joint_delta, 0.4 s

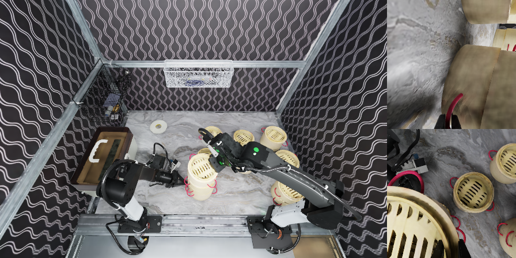R joints 58 82 87 -62 10 14, 217 -28 261, 43 36 -83, 64 -77 0, 15. L joints -8 95 26 -2 60 -22, 194 104 27, -6 -88 -48, -1 -48 88, 7. Camera -115 57 895, 62 0 -79, 0 -100 0

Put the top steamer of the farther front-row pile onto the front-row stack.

R510503493499503508485 L500500500500500500498
